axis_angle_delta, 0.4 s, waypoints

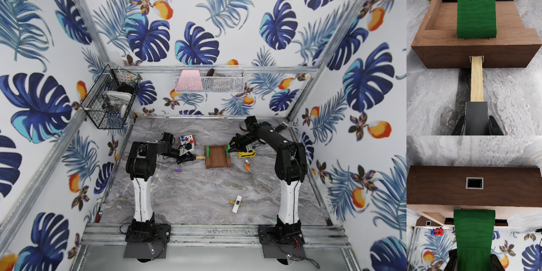R 420 -95 102, -2 70 -71, -100 -6 -3, 30. L 404 126 24, 7 -85 -52, -100 -7 -1, 20. Camera -137 54 907, 63 0 -78, 1 -100 0

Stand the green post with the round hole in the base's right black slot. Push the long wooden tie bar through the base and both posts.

right position: 0.0 -0.1 0.0; rotation: -0.81 0.06 -0.58 0.3; gripper: 1.8
left position: 0.4 -1.6 0.0; rotation: 0.81 0.08 0.57 1.7; gripper: 0.8
